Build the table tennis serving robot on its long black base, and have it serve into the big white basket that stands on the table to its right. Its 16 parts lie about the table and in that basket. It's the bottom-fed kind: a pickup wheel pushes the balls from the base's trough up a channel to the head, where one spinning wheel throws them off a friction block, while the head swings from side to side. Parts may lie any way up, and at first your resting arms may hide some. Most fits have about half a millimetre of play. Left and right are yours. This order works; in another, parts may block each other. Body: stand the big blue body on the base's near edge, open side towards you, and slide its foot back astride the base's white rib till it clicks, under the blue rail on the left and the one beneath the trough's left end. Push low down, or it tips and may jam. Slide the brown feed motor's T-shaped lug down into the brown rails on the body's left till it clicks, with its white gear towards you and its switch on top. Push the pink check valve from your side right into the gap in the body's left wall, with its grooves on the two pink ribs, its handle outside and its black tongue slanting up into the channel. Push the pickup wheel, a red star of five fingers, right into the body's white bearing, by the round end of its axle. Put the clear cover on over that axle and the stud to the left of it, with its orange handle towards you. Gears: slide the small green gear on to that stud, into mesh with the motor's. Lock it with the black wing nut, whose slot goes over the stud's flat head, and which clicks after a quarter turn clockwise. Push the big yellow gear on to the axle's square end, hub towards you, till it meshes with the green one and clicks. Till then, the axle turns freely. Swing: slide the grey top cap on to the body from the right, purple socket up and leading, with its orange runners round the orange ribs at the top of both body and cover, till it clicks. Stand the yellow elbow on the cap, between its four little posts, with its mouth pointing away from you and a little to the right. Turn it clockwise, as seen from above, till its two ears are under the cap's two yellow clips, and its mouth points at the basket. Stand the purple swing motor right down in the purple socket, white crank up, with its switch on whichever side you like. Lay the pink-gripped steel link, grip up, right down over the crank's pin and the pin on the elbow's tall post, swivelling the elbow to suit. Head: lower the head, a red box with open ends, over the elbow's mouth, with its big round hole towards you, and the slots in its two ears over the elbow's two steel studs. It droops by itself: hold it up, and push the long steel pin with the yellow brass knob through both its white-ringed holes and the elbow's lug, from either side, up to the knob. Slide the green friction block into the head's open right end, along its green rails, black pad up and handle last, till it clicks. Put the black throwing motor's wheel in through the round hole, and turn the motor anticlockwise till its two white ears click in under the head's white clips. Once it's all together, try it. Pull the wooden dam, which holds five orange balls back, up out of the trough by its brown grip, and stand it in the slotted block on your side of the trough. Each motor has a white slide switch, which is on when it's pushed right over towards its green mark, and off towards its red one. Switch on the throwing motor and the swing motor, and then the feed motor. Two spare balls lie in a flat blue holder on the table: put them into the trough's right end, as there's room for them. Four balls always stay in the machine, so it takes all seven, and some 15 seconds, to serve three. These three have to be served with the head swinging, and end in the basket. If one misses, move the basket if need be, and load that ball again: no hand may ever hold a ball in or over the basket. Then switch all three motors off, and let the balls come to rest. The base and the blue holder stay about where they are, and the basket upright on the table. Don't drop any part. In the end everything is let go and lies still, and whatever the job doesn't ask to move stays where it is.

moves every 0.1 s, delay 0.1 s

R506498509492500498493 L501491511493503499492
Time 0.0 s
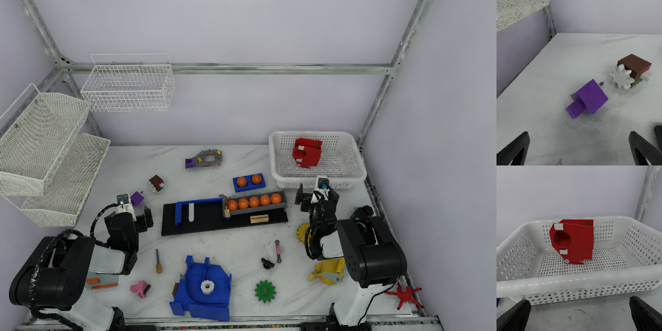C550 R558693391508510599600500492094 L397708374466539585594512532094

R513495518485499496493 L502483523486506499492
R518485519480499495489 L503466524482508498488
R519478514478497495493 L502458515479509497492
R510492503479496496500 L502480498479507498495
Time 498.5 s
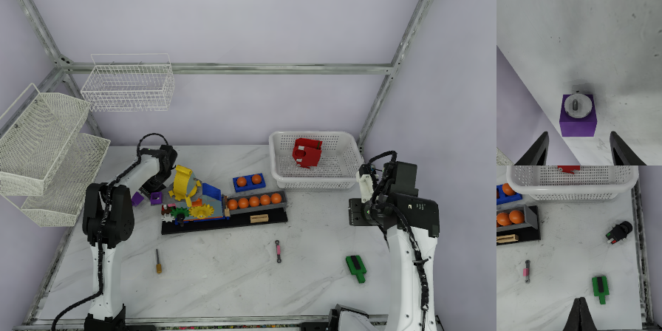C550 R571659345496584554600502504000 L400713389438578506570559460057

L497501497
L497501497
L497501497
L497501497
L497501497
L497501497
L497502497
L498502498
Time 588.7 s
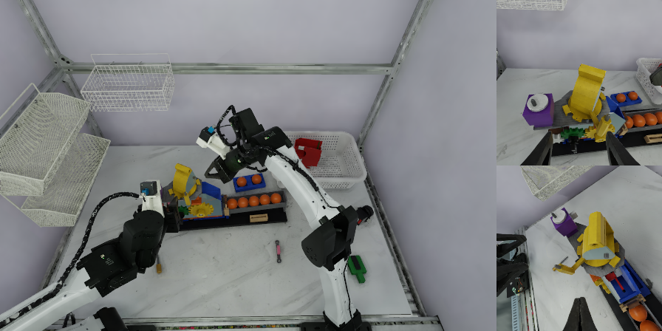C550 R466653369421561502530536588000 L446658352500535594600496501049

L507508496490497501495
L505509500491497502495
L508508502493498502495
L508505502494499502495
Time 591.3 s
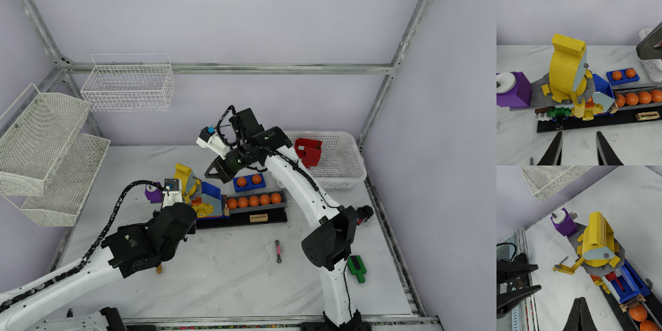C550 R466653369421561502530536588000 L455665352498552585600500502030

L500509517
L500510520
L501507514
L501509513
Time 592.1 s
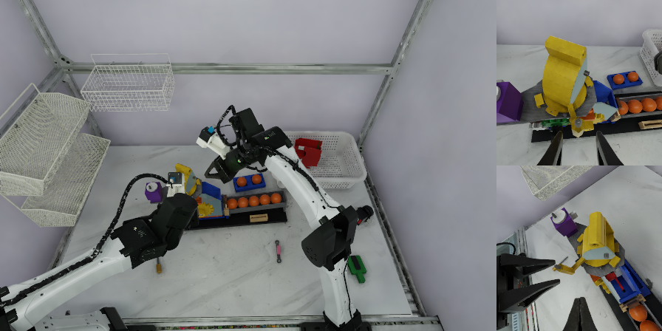C550 R466653369421561502530536588000 L455668359498553585600499503030

L500508509
L499509510
L498511510
L498510509
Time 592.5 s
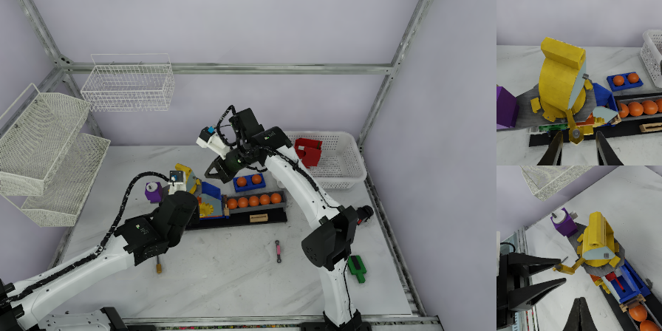C550 R466653369421561502530536588000 L456669362499553585600499502030

L498508506
L499506504
L499506502
L498506502
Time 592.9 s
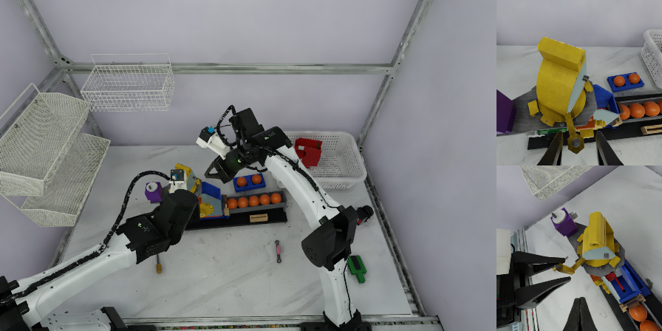C550 R466653369421561502530536588000 L456670363499553585600498502030

L498507502
L498507502
L498507502
L497507501
L497507501
L498505501
L498502502
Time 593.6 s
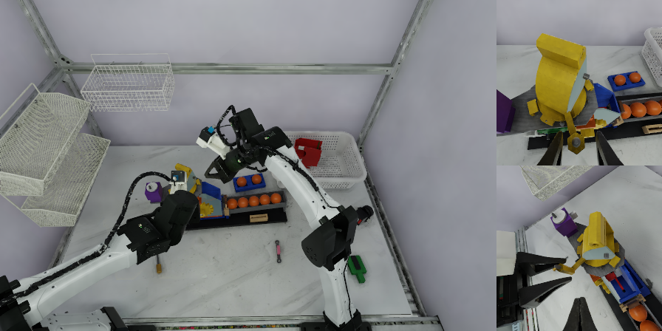C550 R466653369421561502530536588000 L456671363499553585600499502030

L498502502
L498502502
L498502501
L498502501
L498503501
L498503501
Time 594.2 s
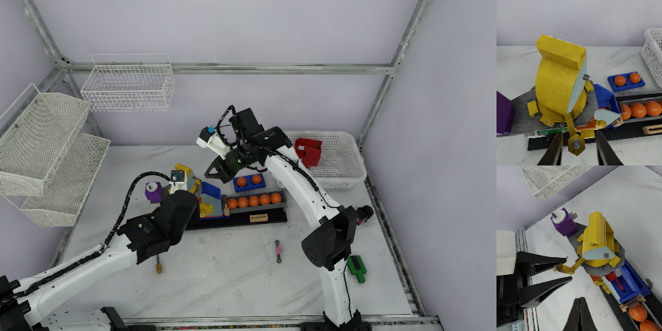C550 R466653369421561502530536588000 L455671363499553585600499502030

L498503501
L499502501
L499502500
hold
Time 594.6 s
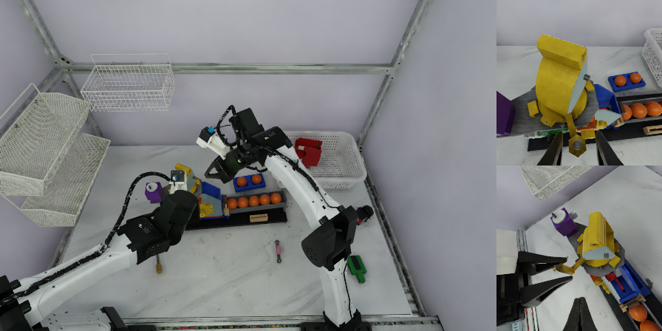C550 R466653369421561502530536588000 L455671363499552585600499502030

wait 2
L495501500
L490501499
L487500498
L486496497
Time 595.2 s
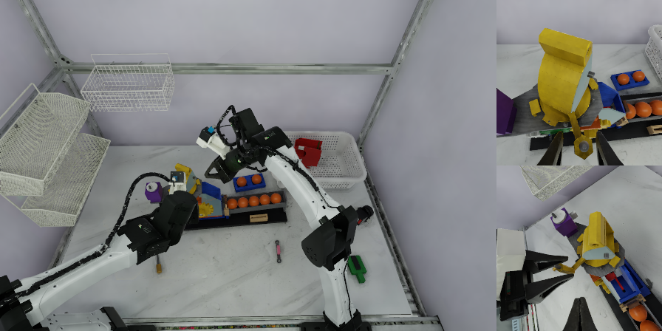C550 R466653369421561502530536588000 L453673363498554584600501502030

L487492497
L487492497
L487494498
L487495498
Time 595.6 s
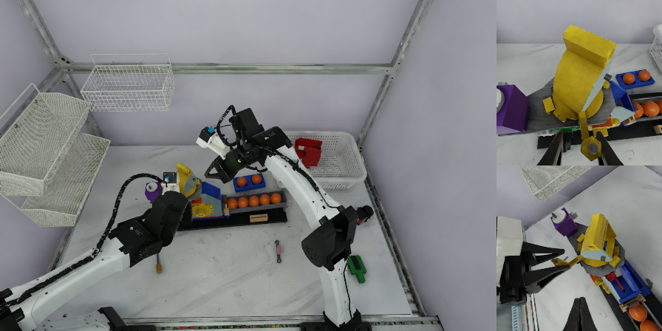C550 R466653369421561502530536588000 L448673362498553585600500503030

L491495499
L492495499
L493495500
L492495500
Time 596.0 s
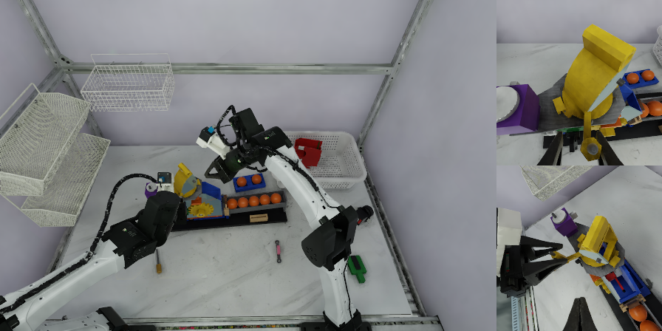C550 R466653369421561502530536588000 L446673362498554584600500503030

L492494500
L492494501
L492494501
L495494501
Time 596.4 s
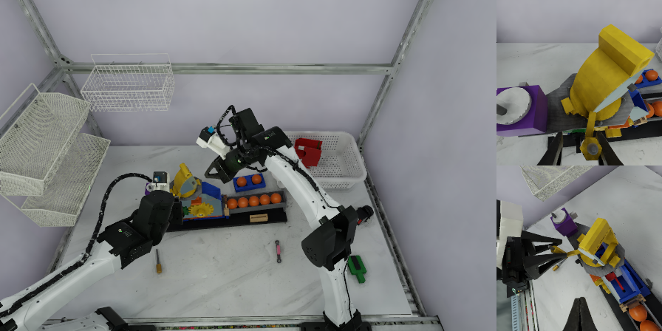C550 R466653369421561502530536588000 L443673363497554584600500503030

L499494500
L501494499
L500494499
L500494499
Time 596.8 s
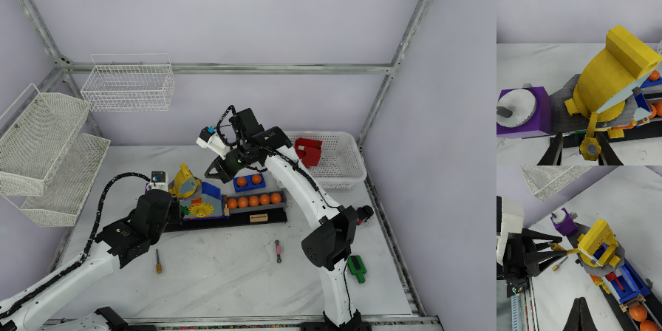C550 R466653369421561502530536588000 L442673363498554584600500502030

L500493499
L500493499
L500493499
L500493499
L500493499
L500493499
L500494499
L500496500
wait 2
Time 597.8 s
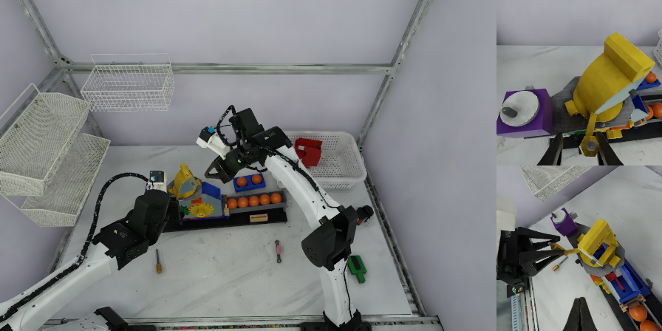C550 R466653369421561502530536588000 L442672363499553585600499502030

hold
L499500500
L498500500
hold
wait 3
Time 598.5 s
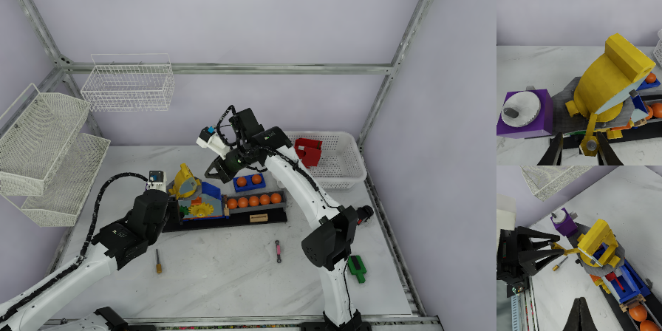C550 R466653369421561502530536588000 L441671363499552585600499502030

hold
L503499497
L507497494
L506493487500500501504
L504490482
L499488482
L496488484500496501500
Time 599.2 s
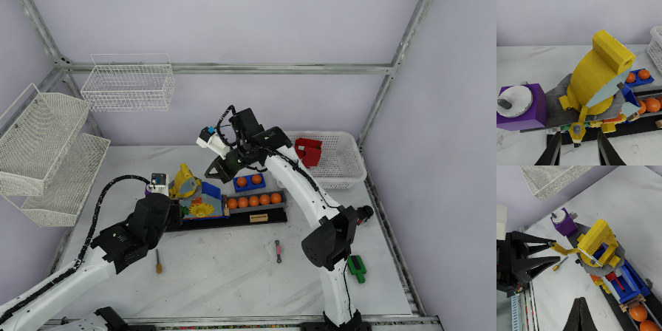C550 R466653369421561502530536588000 L444670359502552585600499499033

L495489487499496501500
L496490489500496501500
L496489490500496500500
L496489490500497500500
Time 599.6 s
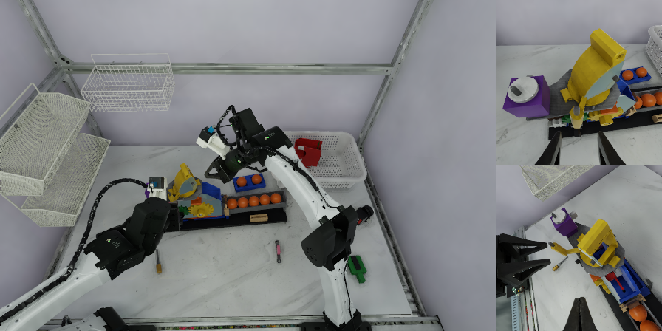C550 R466653369421561502530536588000 L444669356501552585600500499033

L496489491500497500500
L497489491500497500500
L497490494500497501500
L497492496500497501500
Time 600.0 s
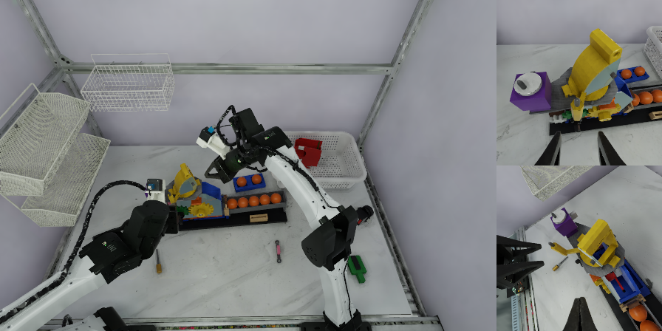C550 R466653369421561502530536588000 L444667353501553585600499499033

L496493498500497501500
L497494499501497501500
L498493499501497500500
L498493499501497500500
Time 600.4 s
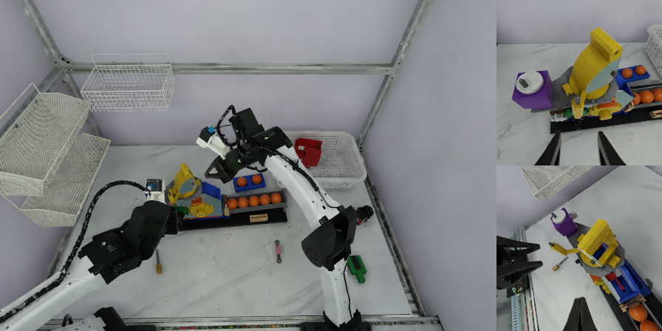C550 R466653369421561502530536588000 L444667353500553585600500500033

L498493499
L498493499
L498493499
L498494500
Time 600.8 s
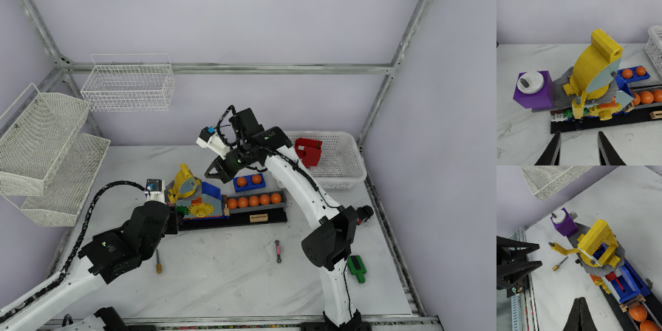C550 R466653369421561502530536588000 L444666352500552585600500501033

L498496500
hold
hold
hold
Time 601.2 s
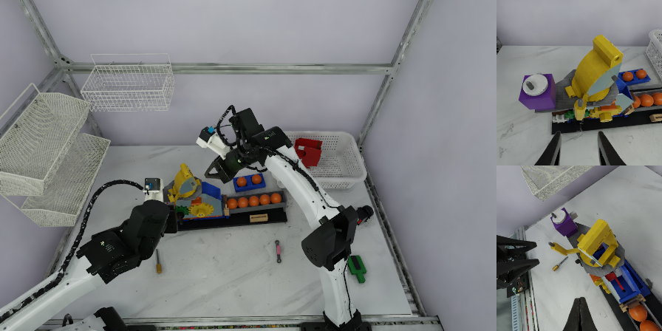C550 R466653369421561502530536588000 L443665352498552585600499502033

hold
hold
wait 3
R512491502500502499500 L510501497497504503500
R524482504500504499500 L519500493495509505500
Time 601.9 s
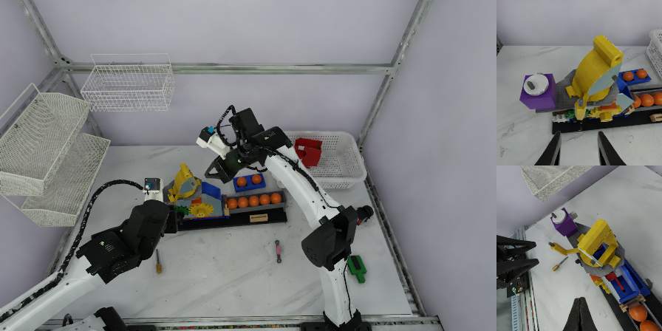C550 R467653369421561502530536588000 L443665352498552585600500502033

R535474506501506498500 L525500491494512507500
R528480504501504498500 L517502492495509506500
R530488501500505496500 L517508496494511507500
R535495501499507494500 L520512499492513508500
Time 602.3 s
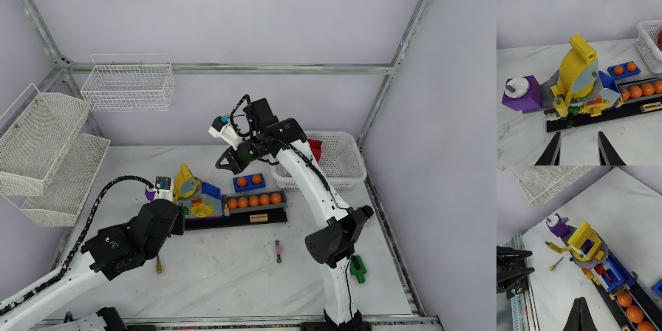C550 R476646373421561509536535586000 L450664350503555583600505493033

R543496503500510493500 L527513502491516508500
R537492502502509495500 L523511500493513506500
R539491500502510495500 L524511499494514506505
R540492499503510495500 L526512498493516506505
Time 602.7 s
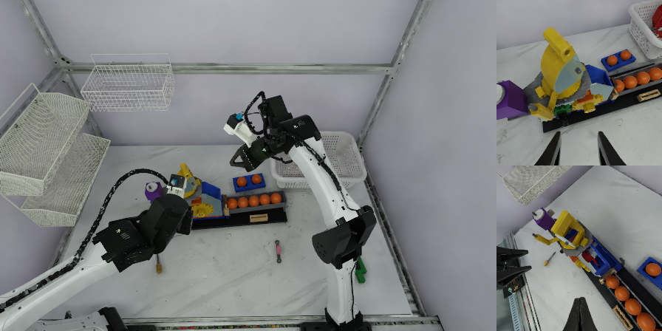C550 R487645375425565516546534582000 L456667351507561579598511483035

R545496500502512493500 L531512500493518506500
R535497500501510495500 L525511500494515505500
R537497500502511494500 L525512498494515505500
R539500497501511494500 L527511498494516505500
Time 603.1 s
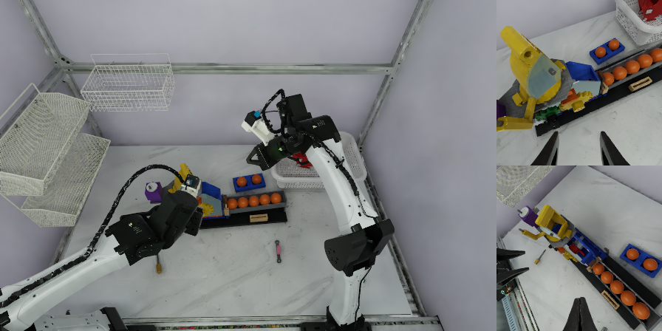C550 R498644376430567523555531577000 L462669352512565575595515472038

R546500496501513493500 L532512499493518505500
R536497498502511495500 L525511498494515504500
R537497496502511495500 L525513497494516504500
R538501493501512494500 L526514496494517504500
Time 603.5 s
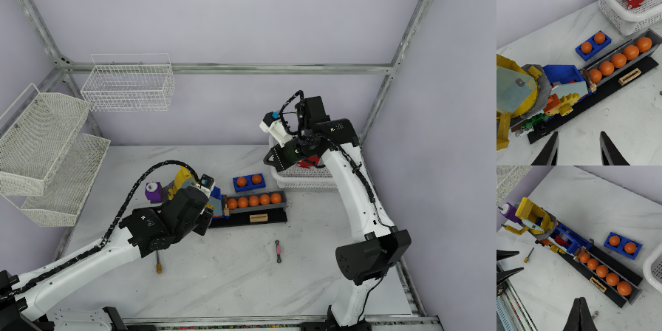C550 R511644375437571532566527570000 L470673353518570569589518459038

R544503492500514493500 L531515496493519505500
R535500495501511494500 L525512496494515503500
R535500493501512495500 L526512495494516503500
R537505489500513494500 L526513494494517503500
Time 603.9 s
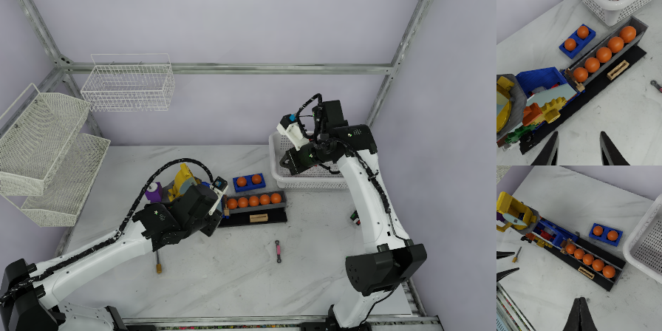C550 R522644374444573539575523562000 L477676352523574563583519447038

R544508486499515493500 L531516495493519504500
R535502492501512495500 L525514494494516503500
R534502491501512495500 L525515493494516502500
R535506487500513494500 L525515492494517502500
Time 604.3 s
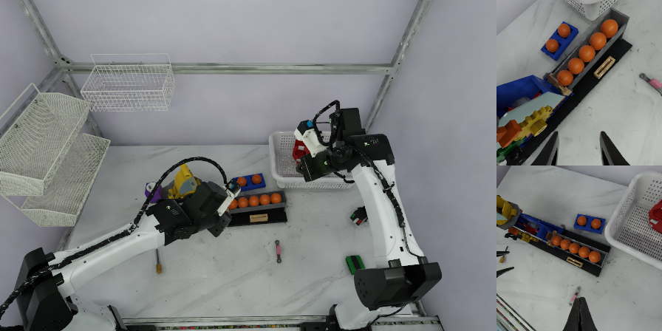C550 R534646370453576545583520553000 L484680352528578556574519436038

R541510483499515493500 L530517492494519502500
R533505488500513495500 L524514493495516502500
R532505487501513494500 L525515491494517502500
R533509485500514494500 L526514491494518501500
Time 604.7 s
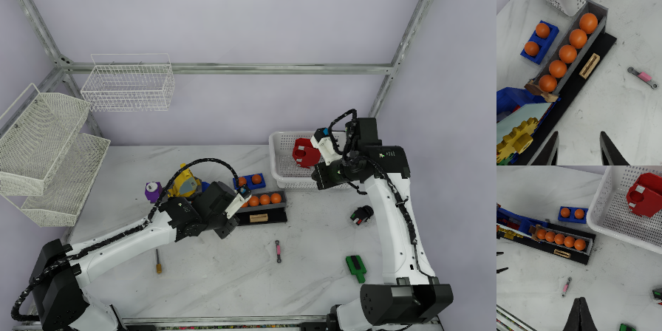C550 R543648365462578549589517543000 L490684351531581549566519427038

R539513480499516493500 L530517491494520501500
R532507486500513495500 L523516491494516501500
R530507485500513494500 L523516490494517500500
R530511482499513494500 L525515489494518500500
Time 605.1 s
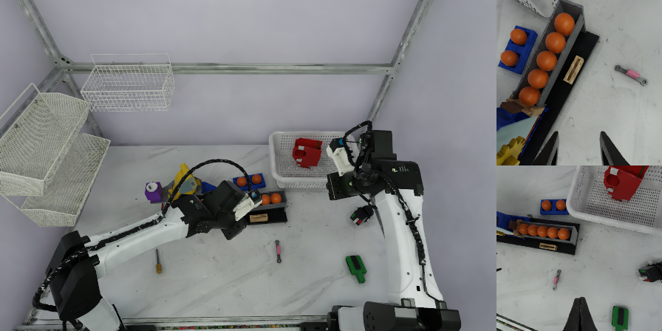C550 R554650359473580553595512530000 L497689350536585540554516417038

R535517477498516493500 L529518488494520500500
R529511483499513494500 L523516489494516500500
R528510482500513494500 L522518487494517500500
R529513480499514494500 L523517487494518499500
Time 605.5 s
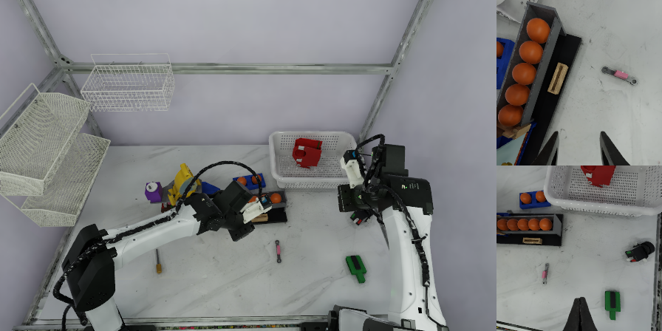C550 R562654352484582554598508518000 L503694349539587532542514410038

R532519473498516494500 L527519486493520499500
R526512480499513494500 L522517487494517499500
R515506491500508496500 L524521484493519498500
R508503500500504497500 L527524483493521498500
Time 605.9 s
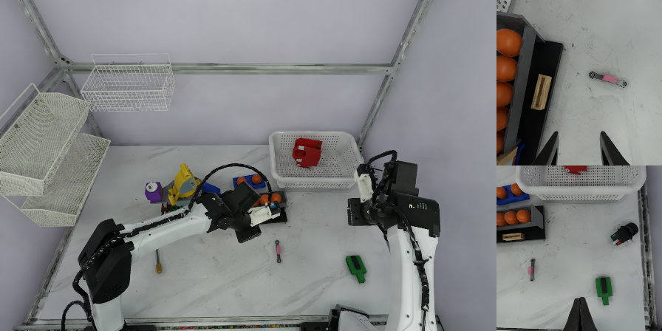C550 R570658345494583555600503506000 L509699347542588523529511405038

R506504502499503498500 L527523484493520497500
R505504503499503499500 L525524484493517497500
R505503503 L521521486494514497500
R504503503 L521516490496512496500
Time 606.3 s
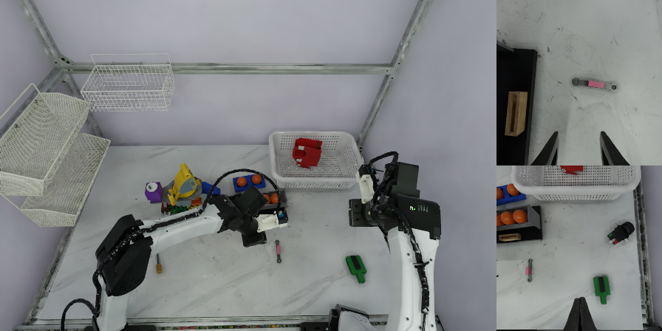C550 R570658344495584555600503505000 L515707344543589512516506401038

R504503503 L520513491497510495500
R504503503 L516512492497508495500
R504503503 L514510492497507495500
R504503503 L513509493496507496500
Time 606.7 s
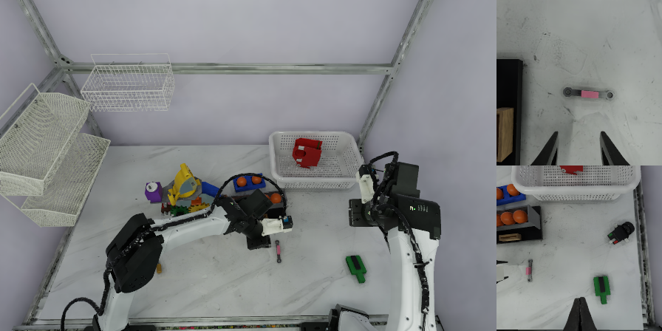C550 R571658345495584555600503505000 L518710343545589510511505401038

R504503502 L512510493496507497500
R503502502 L512510492496507497500
R503502502 L511510491496507497500
R503502502 L509508491496506497500
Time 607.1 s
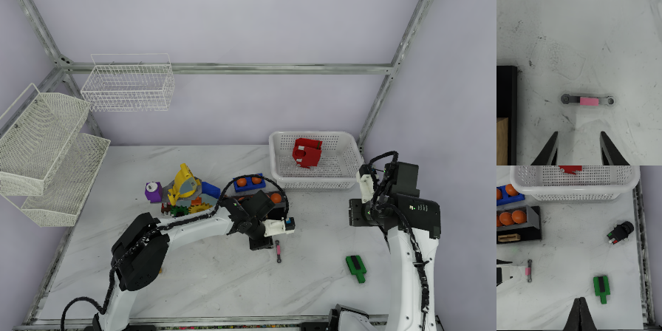C550 R571658345495584554600503504000 L520713343545589507509504400038

R503502502 L508505493497505496500
R503502502 L507503493497504496500
R503502502 L506502493497504496500
R503502502 L505503493497504497500
